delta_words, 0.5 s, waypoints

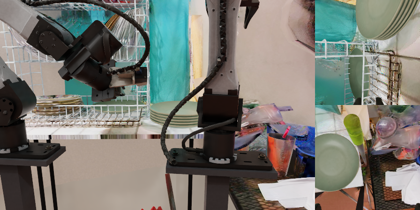R 206 -75 740, 7 89 46, 99 -1 -13, 93. L -102 105 667, 37 43 82, 4 88 -48, 15. Camera 240, 0 21 98, 100 0 0

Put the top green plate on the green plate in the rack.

L right 86 down 45 near 6 tipaway 13 cw 16 tipleft 8 open 1
